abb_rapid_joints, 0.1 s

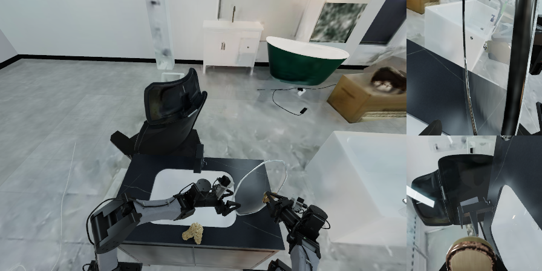R joints -34 47 20 -1 -59 71, 271 -311 166, 85 46 -25, -28 -1 -96, 34. L joints -55 109 63 28 22 -13, 260 -165 153, 20 -93 -30, -90 -29 32, 68. Camera -72 -36 876, 70 2 -71, 4 -100 1
T_ROB_R: MoveAbsJ [-34.1,47.4,19.5,-1.4,-58.6,70.9], vmax, fine, tool0;
T_ROB_R: g_MoveTo 34.0;
T_ROB_L: MoveAbsJ [-54.8,108.9,63.1,28.2,22.2,-13.4], vmax, fine, tool0;
T_ROB_L: g_MoveTo 68.4;

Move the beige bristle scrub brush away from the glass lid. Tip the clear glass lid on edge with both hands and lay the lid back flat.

T_ROB_R: MoveAbsJ [-32.9,47.4,23.7,-5.6,-54.1,67.5], vmax, fine, tool0;
T_ROB_R: g_MoveTo 0.0;
T_ROB_L: MoveAbsJ [-53.7,104.4,59.9,31.3,22.4,-13.2], vmax, fine, tool0;
T_ROB_L: g_MoveTo 91.8;
